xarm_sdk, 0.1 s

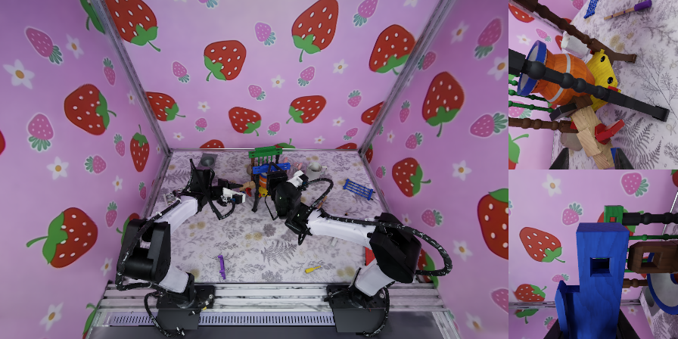R 380 -9 285, 99 17 -1, -2 1 -100, 34. L 361 120 164, 40 -80 -45, -66 9 -75, 36. Camera -124 55 882, 64 0 -77, 0 -100 -1
right.set_servo_cartesian([380.0, -8.8, 284.9, -90.8, 0.7, -80.3])
right.set_gripper_position(303)
left.set_servo_cartesian([360.5, 120.1, 164.2, -121.3, -29.1, -136.7])
left.set_gripper_position(323)

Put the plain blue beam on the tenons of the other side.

right.set_servo_cartesian([378.4, -8.6, 284.0, -90.7, 0.3, -80.1])
right.set_gripper_position(0)
left.set_servo_cartesian([360.6, 120.2, 164.2, -121.2, -29.0, -136.7])
left.set_gripper_position(324)
